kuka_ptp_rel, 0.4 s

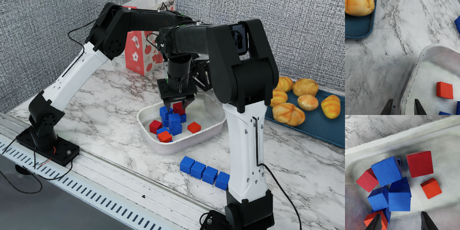R joints 52 109 87 -56 2 10, 250 12 107, 15 14 -98, 68 -74 0, 43. L joints -24 145 128 -67 51 62, 410 -21 93, -25 -74 -63, -96 10 26, 25. Camera -366 -326 658, 67 38 -64, 49 -87 0

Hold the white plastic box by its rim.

R: PTP_REL {A1 0.02, A2 0.12, A3 -0.19, A4 0.10, A5 0.06, A6 0.11}
L: PTP_REL {A1 -0.26, A2 -0.47, A3 -3.28, A4 2.98, A5 0.00, A6 0.26}
L: GRIP(19.6)
